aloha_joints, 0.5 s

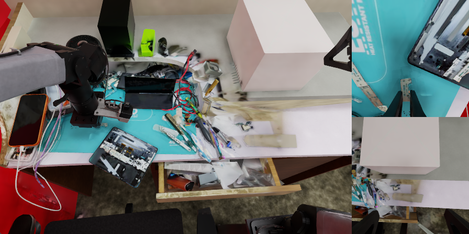R joints -14 76 100 -83 -6 -12, 277 -358 315, 52 -1 -86, -1 -100 0, 92. L joints -22 114 81 -59 0 75, 333 182 26, -3 2 -100, -99 11 3, 12. Camera 48 1 556, 48 -9 -87, -10 -99 5
[-0.378, 1.985, 1.416, -1.023, 0.008, 1.301, 0.13, -0.250, 1.318, 1.742, -1.451, -0.113, -0.216, 1.00]

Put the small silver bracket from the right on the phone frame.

[-0.392, 1.954, 1.434, -1.052, 0.009, 1.295, 0.00, -0.250, 1.318, 1.742, -1.451, -0.113, -0.216, 1.00]
